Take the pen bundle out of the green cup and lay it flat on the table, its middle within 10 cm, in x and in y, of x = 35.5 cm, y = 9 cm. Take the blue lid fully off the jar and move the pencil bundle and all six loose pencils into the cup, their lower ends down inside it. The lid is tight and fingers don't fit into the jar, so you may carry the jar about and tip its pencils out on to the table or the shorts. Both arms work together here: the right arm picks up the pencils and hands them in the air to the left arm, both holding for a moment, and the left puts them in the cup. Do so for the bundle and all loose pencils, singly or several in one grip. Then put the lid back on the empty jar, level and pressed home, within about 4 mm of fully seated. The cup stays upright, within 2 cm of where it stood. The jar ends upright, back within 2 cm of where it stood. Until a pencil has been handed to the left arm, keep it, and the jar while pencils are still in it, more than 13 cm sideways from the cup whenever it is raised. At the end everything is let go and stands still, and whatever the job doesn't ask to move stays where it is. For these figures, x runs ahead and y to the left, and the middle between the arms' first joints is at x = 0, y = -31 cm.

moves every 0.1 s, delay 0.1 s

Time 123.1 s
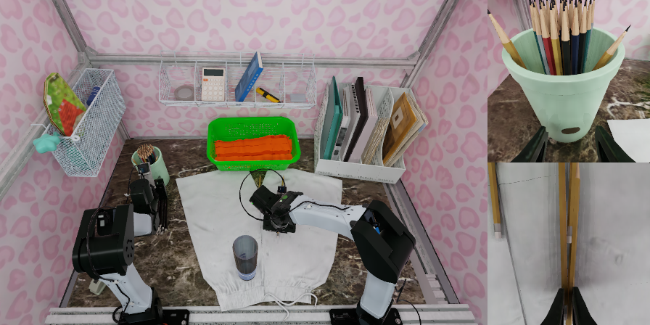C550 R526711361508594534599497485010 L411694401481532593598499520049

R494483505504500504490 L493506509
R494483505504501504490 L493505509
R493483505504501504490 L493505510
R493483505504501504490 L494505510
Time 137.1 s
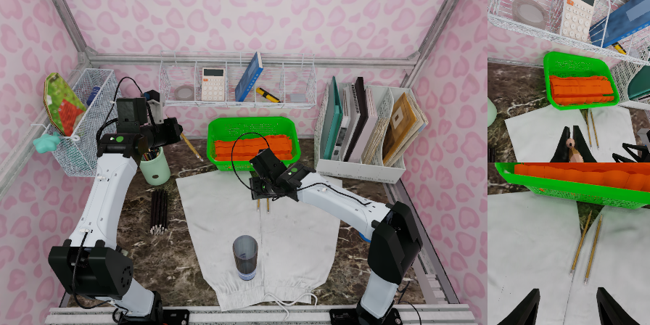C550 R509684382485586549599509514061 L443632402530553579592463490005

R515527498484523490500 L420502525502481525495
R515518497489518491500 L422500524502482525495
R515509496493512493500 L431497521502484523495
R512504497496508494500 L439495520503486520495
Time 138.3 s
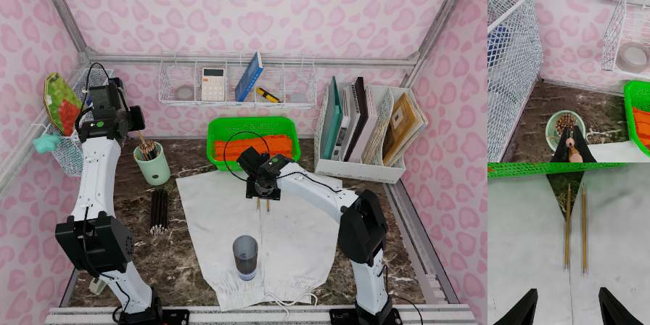C550 R511691381498593538600505494064 L409632415487552585598496518005

R508504499499502495500 L495499500
R508504499499502495500 L495499500
R508504499499502495500 L495499500
R508504499499502495500 L495500500
R506503500499502495500 L495499500
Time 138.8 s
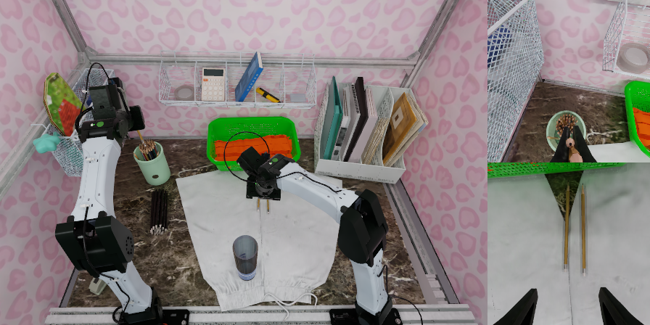C550 R511691381499593537600504493064 L409632415486551585598496518005

R504503500499501496500 L495499500
R502501501 L495500500
R501499501 L495499500
R500498501 L495500500
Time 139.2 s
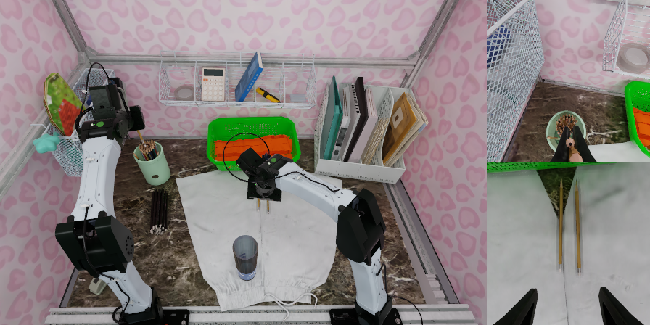C550 R513692380503593536600500492064 L409632415486551585598496518005

R500498501 L495499500
R500498502 L495500500
R500498502 L495500500
R500498501 L495500500
R499498501 L495500500
R499498501 L495500500
R499498502 L496500500
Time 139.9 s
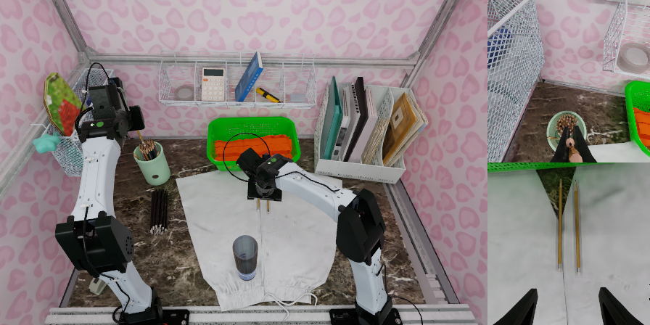C550 R513692380503593536600500492064 L408632415486551585598497518005

R500498502 L498500500
R500498502
R499499501
hold
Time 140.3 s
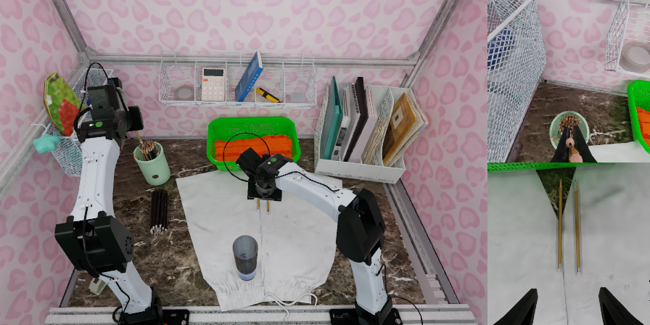C550 R513692380503593536600500492064 L408632415486551585598498518005

L505499506499502500495
R500499502 L510497512498504500495
R500499502 L516497517497507499495
R500499502 L521501518495509499495
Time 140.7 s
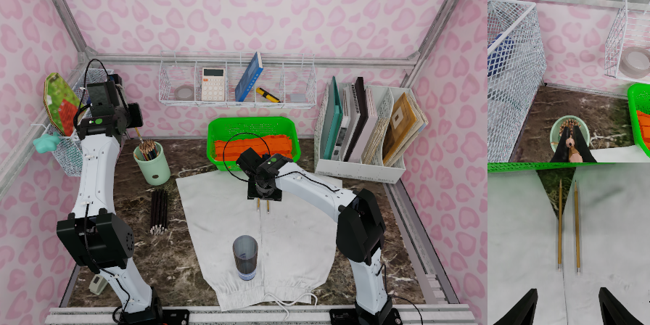C550 R513692380503593536600500492064 L407629419486549586599499517005

L523513513494509498495
L523523509493509498495
L518533503494507498495
L513538500495505498495
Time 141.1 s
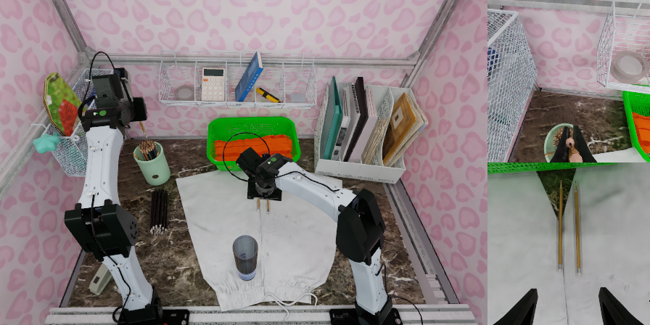C550 R512692381503593536600500492064 L411631424490551585599500511005

L511542499496503498495
L511527496500503499495
L500500500500500500495
L500500500500500500495
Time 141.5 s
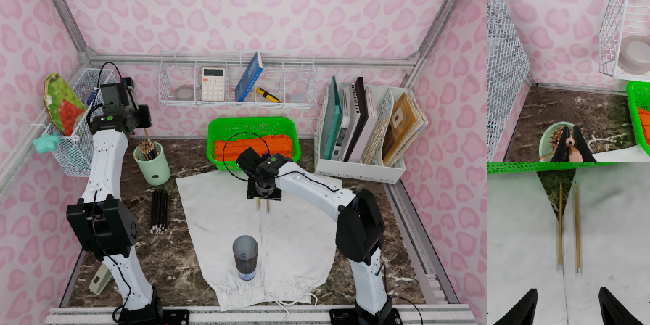C550 R513692381503593536600500492064 L411639425491552585599500510005

L498502501497500500495
L502509498496500499495
L502510497496500499495
L502510498496500499495
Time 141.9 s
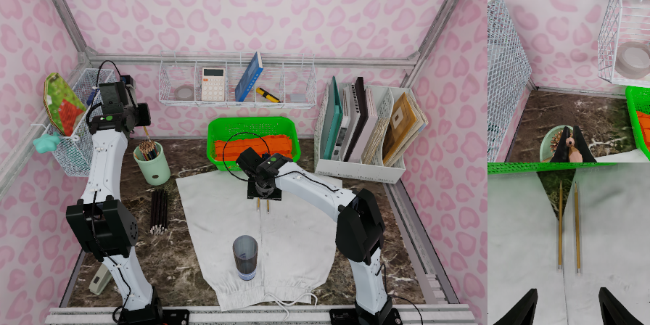C550 R513692381503593536600500492064 L411637426491551585599500510005

L502509498496500499495
L502509498496500499495
L502508498497500499495
L502506498
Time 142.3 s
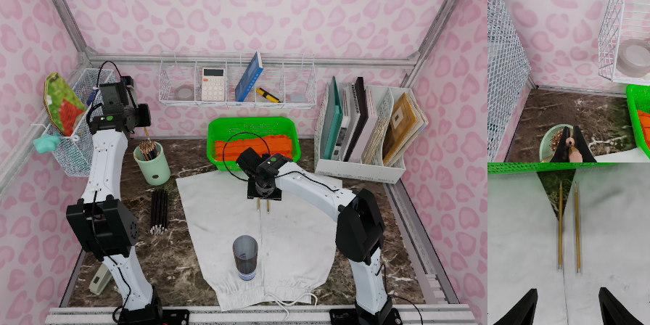C550 R513692381503593536600500492064 L411638426491552585599500510005

L502505498
L502505498
R500509500 L502499498
R501517500 L502493498
R501536501 L503484498
R502551501500499500500 L504480497498501499495
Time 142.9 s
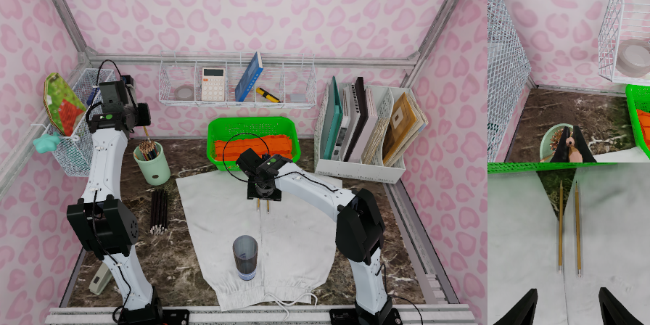C550 R513695380503593536600499492064 L411635426491552585599500510005

R501551504 L508489493496502498495
R499544507502498502500 L513501489493503497495
R496530511503499503500 L514513488491503497495
R496522511503499503500 L515514489492503497495
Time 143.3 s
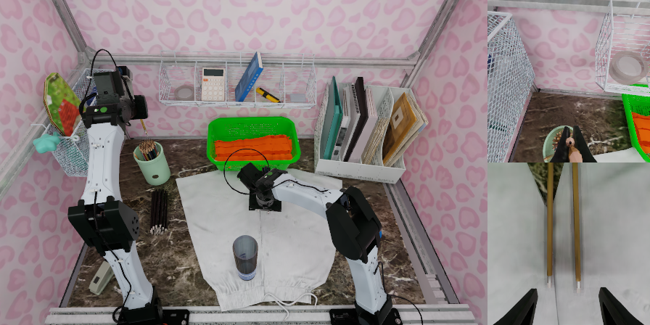C550 R514711380505594535600497492064 L411631425491554584599500510005

R496518509503499503500 L512509492495503497495
R499519505 L511505495497503497495
R501515502 L509504495498502497495
R501510502 L508503496498502498495
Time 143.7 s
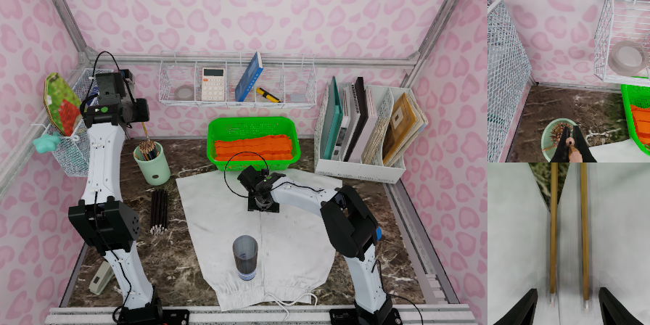C550 R513715382503593537600500493064 L412633424492556582600500510005

R502506501 L508503496498502498495
R502505500 L508503496498502498495
R503506499 L508502496499502498495
R503506499 L508502496499502498495
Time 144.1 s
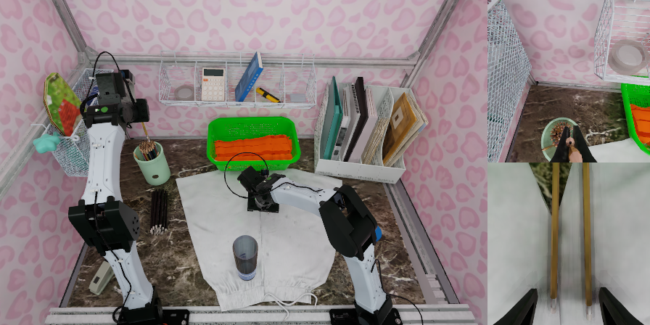C550 R513715383502593538600500493064 L412633423492557582600500510005

R503506498 L508502497499502498495
R503506498 L508501497
R503506498 L508501497
R503506498 L508501497
R503506498 L508501497
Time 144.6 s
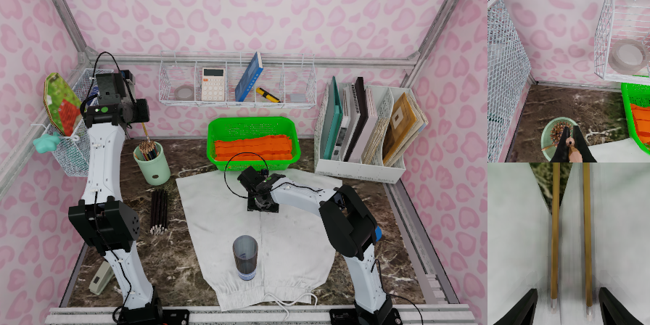C550 R513715383502593538600500493064 L412633423492557582600500510005

R503505499 L508501497
R502503499 L508501497
R502502499 L508501497
R502502498 L508501497
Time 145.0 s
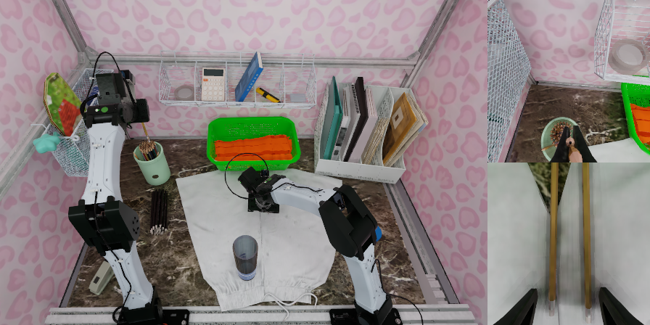C550 R513716383502593538600500493064 L412633423492557582600500510005

R502502498 L508501497
R502502498 L508501497
R502502498 L508501497
R502502498 L507500497
R502502498 L505499496
R502502498 L503496496
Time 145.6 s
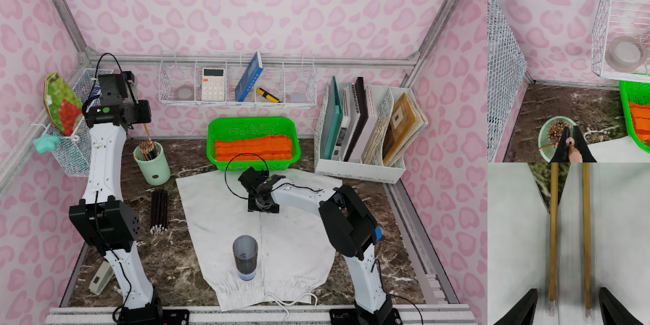C550 R513716383502593538600500493064 L413634424494558581600499508005

R501501498 L502496496
R502501498 L501494496
R502501498 L501493496
R502501498 L501493496
R502499498 L505493496
R502496497 L509493496
R502496497499500500486 L508493496
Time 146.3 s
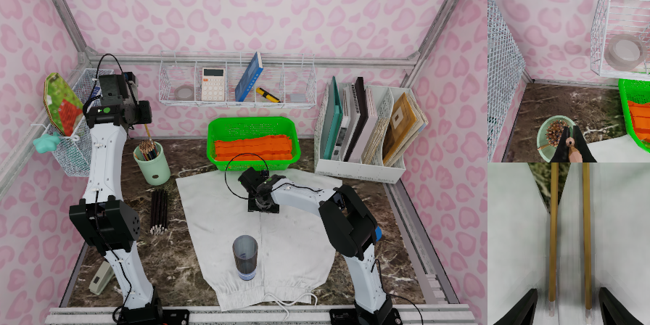C550 R513716383502592538600500493064 L415635424495558581600499507005

R502497497499500500486 L505493496
R502497497499500500492 L499492495
R502497497 L498491495
R502497497 L497491495502498500495
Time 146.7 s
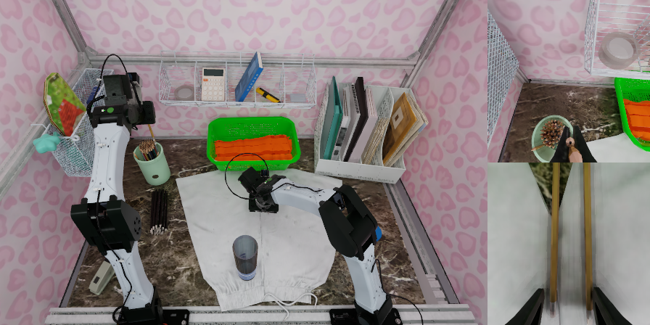C550 R513716383502592538600501493050 L417636424496559581600498506005

R502497497 L497490495502498500495
R502497497498500500486 L497490495502498500495
R502497497498500500486 L497489495502498500495
R503497497498500499492 L497489495502498500495
